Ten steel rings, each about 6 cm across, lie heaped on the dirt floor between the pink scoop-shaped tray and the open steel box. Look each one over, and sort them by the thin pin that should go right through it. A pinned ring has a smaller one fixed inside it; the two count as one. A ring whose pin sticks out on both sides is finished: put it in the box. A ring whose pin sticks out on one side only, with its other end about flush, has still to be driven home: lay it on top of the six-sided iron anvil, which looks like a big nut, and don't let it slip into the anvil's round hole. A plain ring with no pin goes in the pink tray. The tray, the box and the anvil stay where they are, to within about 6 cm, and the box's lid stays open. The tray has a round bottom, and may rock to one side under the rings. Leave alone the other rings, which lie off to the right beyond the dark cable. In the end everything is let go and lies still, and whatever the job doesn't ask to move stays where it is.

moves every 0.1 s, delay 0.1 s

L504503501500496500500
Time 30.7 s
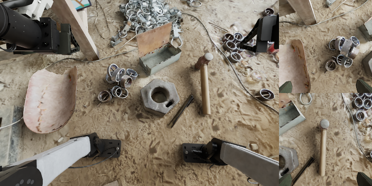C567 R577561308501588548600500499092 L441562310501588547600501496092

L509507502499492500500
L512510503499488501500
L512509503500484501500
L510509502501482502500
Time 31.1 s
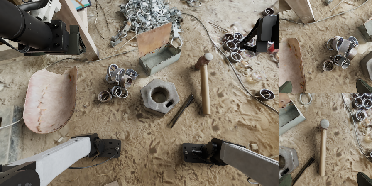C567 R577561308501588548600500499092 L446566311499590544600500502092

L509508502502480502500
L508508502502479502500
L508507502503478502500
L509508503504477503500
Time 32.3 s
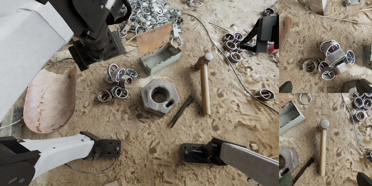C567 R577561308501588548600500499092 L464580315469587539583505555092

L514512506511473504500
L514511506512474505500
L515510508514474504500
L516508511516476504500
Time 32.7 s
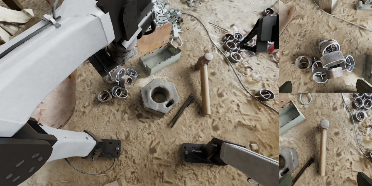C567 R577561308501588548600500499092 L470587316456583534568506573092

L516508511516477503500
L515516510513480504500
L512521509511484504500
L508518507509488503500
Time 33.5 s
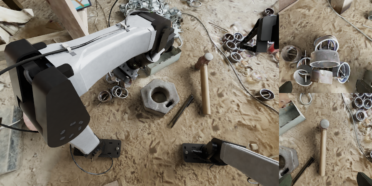C567 R577561308501588548600500499092 L476600318443577529546501589092

L500513501500501504500
L500511501499501503500
L499511501499501504500
L500511502499501503500
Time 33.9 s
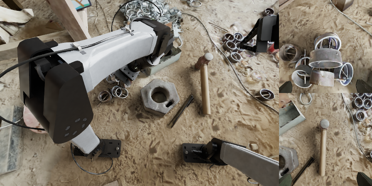C567 R577561308501588548600500499092 L476604318442576528545503589092

L500511501499501503500
L499509501499501503500
L499506501499501503500
L499505501
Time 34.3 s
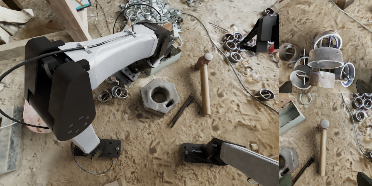C567 R577561308501588548600500499092 L476606318441576527545504589092

L499504501
L499503501
L499503501
L499503501
L499502501
hold
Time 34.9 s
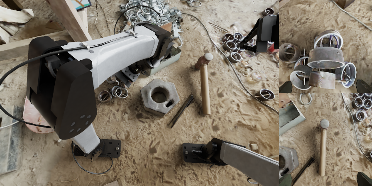C567 R577561308501588548600500499092 L476607318440576526545505589092

hold
hold
hold
hold
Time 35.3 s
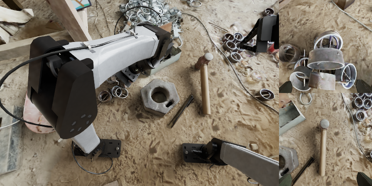C567 R577561308501588548600500499092 L476607319440575527546505589092

hold
L497505502498500495500
L493509505496500490500
L487514505494500486500
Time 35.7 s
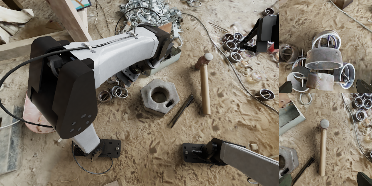C567 R577561308501588548600500499092 L476610320442576528547503588092

L482514505492499484500
L484514504493500486500
L487515503495501489500
L490515501496502493500
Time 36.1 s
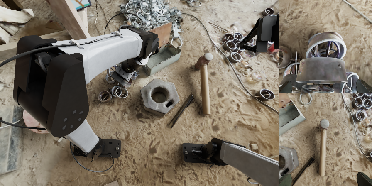C567 R577561308501588548600500499092 L470618323450584523545502589092

L491512501497502495500
L495504501499501495500
L497498500499500496500
L499495500500500496500
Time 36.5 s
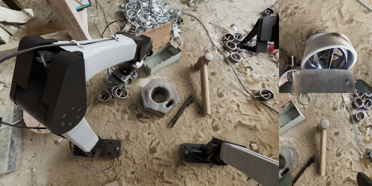C567 R577561308501588548600500499092 L468622323452585521546504589092

L500494501500500496500
L500494500500499496500
L500494500501499496500
L500494501501499496460
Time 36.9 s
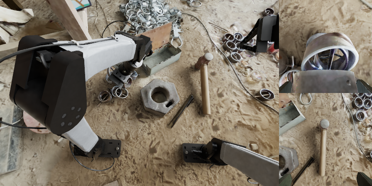C567 R577561308501588548600500499092 L468622323453586521547505588092

L500494501501500497460
L501496501501500498460
L501497501501500499460
L501498501501500500460
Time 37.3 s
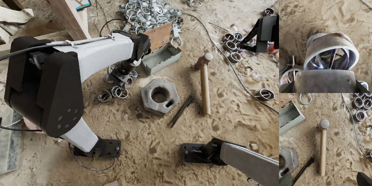C567 R577561308501588548600500499092 L468621323455587520546503589076

L502491500
L502484500
L504471500
L507460503
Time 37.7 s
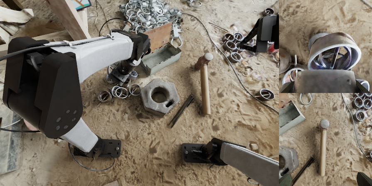C567 R577561308501588548600500499092 L467620322455587519546505589076

L507454506505499499490
L507454507505499499490
L506457506505499499490
L506460506505500499490
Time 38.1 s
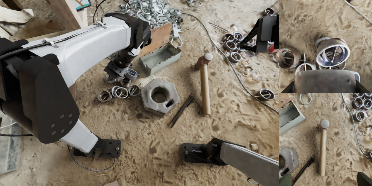C567 R577561308501588548600500499092 L468605322454587518546505589077

L505472505504500499490
L505483504504500499490
L504491503
L503493502
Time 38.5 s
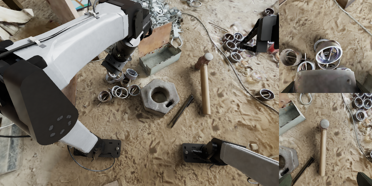C567 R577561308501588548600500499092 L468600323455587520546503589077

L503493502
L504493502
L503494502
L502496502
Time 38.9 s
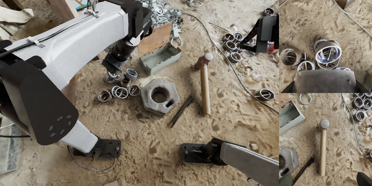C567 R577561308501588548600500499092 L469599323456587521546502589077

L500498501
hold
hold
hold
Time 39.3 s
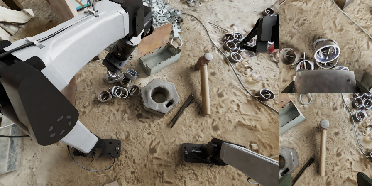C567 R577561308501588548600500499092 L469599323456587521546501589077

L505501495498500497490
L511504489496500493490
L520508481494499485490
L527511474491498479490
L530514468488498476490
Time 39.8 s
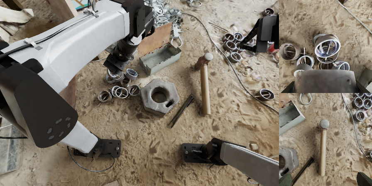C567 R577561308501588548600500499092 L472598321462590520546500589077

L532519464486498475490
L534522463484498474490
L536522463484498473490
L537520463484498473490
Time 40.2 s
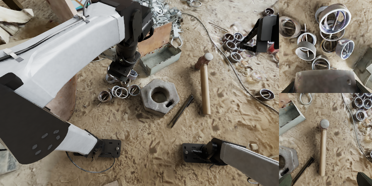C567 R577561308501588548600500499092 L481602311486599510543497590077

L537519462484498473490
L538518461484498473490
L538517461483498472490
L538516460482499472490
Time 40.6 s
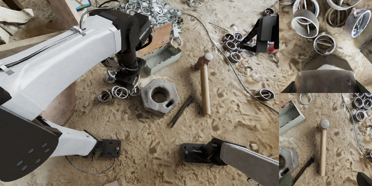C567 R577561308501588548600500499092 L491606303510600500541496591077

L537514459481499472490
L537513459481499473490
L536511460482499474490
L527507468485499480490
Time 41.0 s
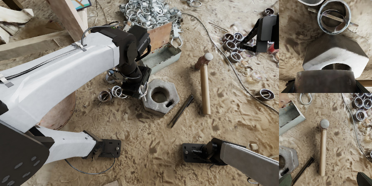C567 R577561308501588548600500499092 L501610295533594491539496592077

L523507470485499482490
L521507474487499482490
L520508474486500483490
L515509477488500487490
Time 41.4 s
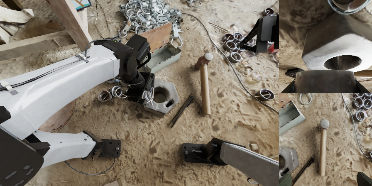C567 R577561308501588548600500499092 L506613290545588485537497593077

L512510481490501490490
L508511484491501492490
L507510486492501493490
L506511487492501494490
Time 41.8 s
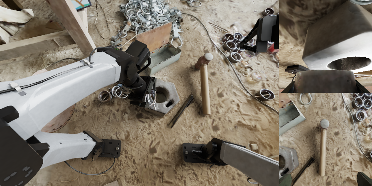C567 R577561308501588548600500499092 L508615288549586483537497593077

L505513487492501495490
L505514487492501495490
L505512486492501495490
L504510486492501496490
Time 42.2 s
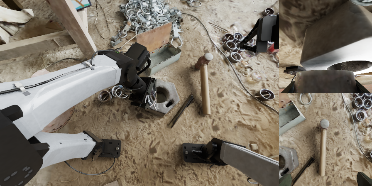C567 R577561308501588548600500499092 L508617288551585484536496593077

L504508487492501496490
L504507488492501496490
L504507488492501496490
L504507488492501496490
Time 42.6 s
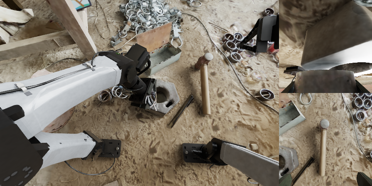C567 R577561308501588548600500499092 L508617288551585483536497593077

L504506489493501496490
L503503493495501497490
L503500496497501498490
L501500498
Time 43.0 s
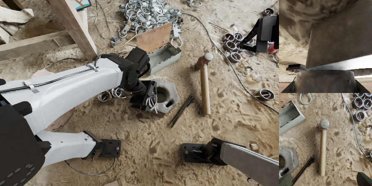C567 R577561308501588548600500499092 L509619285553582478537501593077

hold
hold
hold
hold
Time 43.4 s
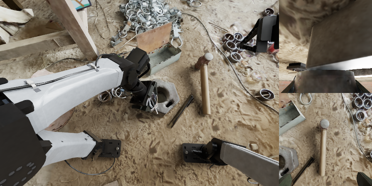C567 R577561308501588548600500499092 L510618285554581477537501593077

L499500500500500500516
L499500500500500500516
L499500500500500500514
hold
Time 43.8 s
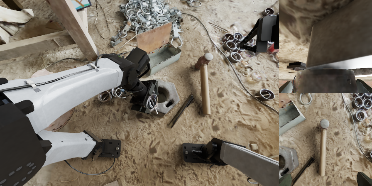C567 R577561308501588548600500499092 L510618285554581477537502593091

L499501501
L499501501
L495490503
L492478504
L491466510503500501500
L491458518506500499500
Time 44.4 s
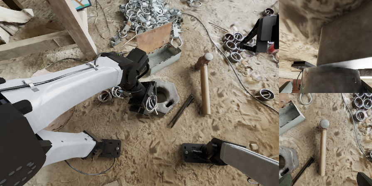C567 R577561308501588548600500499092 L508616283551581473537507592091

L489460523509501500500
L486466525510501502500
L483473527511502505500
L481478528511502507500
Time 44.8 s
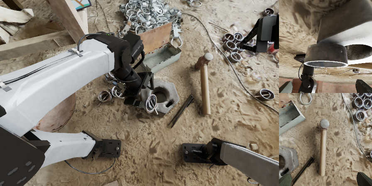C567 R577561308501588548600500499092 L504605287550583474537507593091

L478484532511503510500
L476490534510503512500
L472495538510503515500
L469498540511503517500
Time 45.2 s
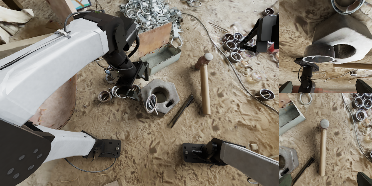C567 R577561308501588548600500499092 L497600294542588478538505592091

L466500542512504519500
L464500543512504521500
L463499543512504522500
L461499544512504522500
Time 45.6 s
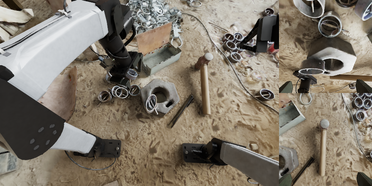C567 R577561308501588548600500499092 L488600306524596484540505591091

L469499533509503517500
L469499532509503518500
L467498535509503519500
L471497531508502516500
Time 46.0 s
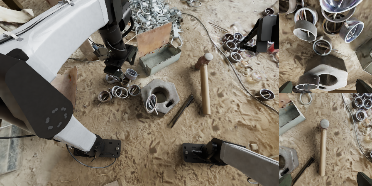C567 R577561308501588548600500499092 L480600315509599490543505590091

L468498532508502517500
L468498531507502518500
L468498533507502518500
L471505525505502516500
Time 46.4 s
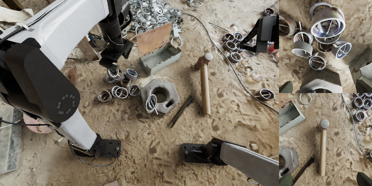C567 R577561308501588548600500499092 L473601324495600495543507590091

L476509518503502512500
L480510514502501510500
L483511512501501508500
L485511510501501507500
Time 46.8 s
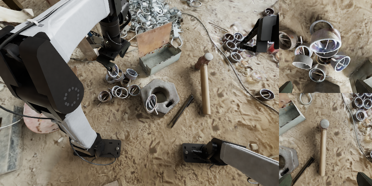C567 R577561308501588548600500499092 L469603326488599495544510589091

L486511509501501507500
L486511507500500507500
L486512507500500507500
L486512507500500507500
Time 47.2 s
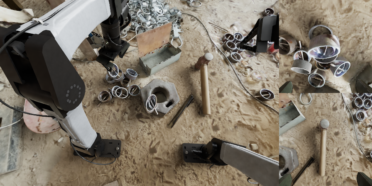C567 R577561308501588548600500499092 L467606328485599495544511589091

L487509506500500506500
L488506505500500505500
L489505505501500505500
L490504504501500505500
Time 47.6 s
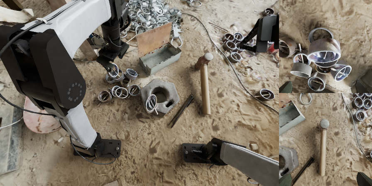C567 R577561308501588548600500499092 L466607328484599494544512589091

L491504504501500504500
L491503504501500504500
L493503503500500504500
L495502502
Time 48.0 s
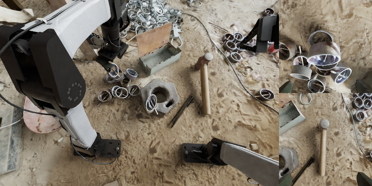C567 R577561308501588548600500499092 L465607329482598495544513589091

L497501501
hold
hold
hold
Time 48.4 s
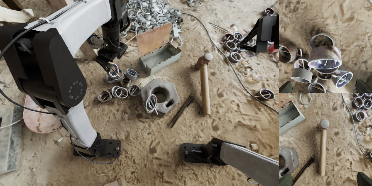C567 R577561308501588548600500499092 L464608329480598494544514589091

hold
L496506501501500495500
L491514502501500490500
L490523498499500489500
L494522495499502489500
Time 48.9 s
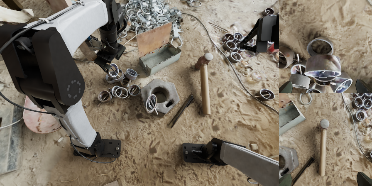C567 R577561308501588548600500499092 L459614330484598494542513590091

L501519494501503491500
L504516495501502493500
L505505495501501495500
L506497497502501496500
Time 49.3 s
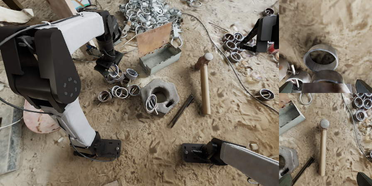C567 R577561308501588548600500499092 L458622329488599493544512589091

L506494499502501496500
L506493499502500496500
L506492499503500496500
L505493499503500496500
